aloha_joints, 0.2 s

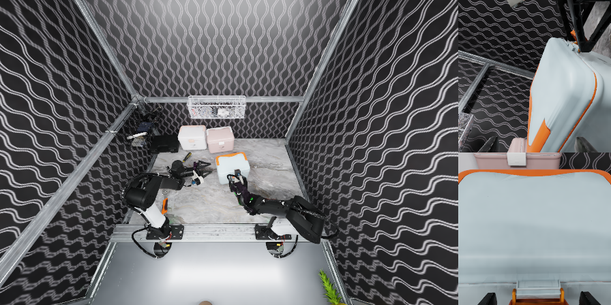R joints 53 75 24 26 40 15, 288 -99 129, 93 18 -33, 19 -98 2, 63. L joints -14 100 35 65 64 72, 324 69 173, 22 -98 -1, -32 -6 -95, 61. Camera -119 -57 879, 63 0 -78, 0 -100 0
[-0.245, 1.751, 0.602, 1.131, 1.110, 1.264, 0.63, 0.924, 1.315, 0.421, 0.455, 0.692, 0.270, 0.65]

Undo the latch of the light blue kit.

[-0.245, 1.751, 0.602, 1.131, 1.110, 1.264, 0.62, 0.929, 1.258, 0.465, 0.322, 0.696, 0.299, 0.66]
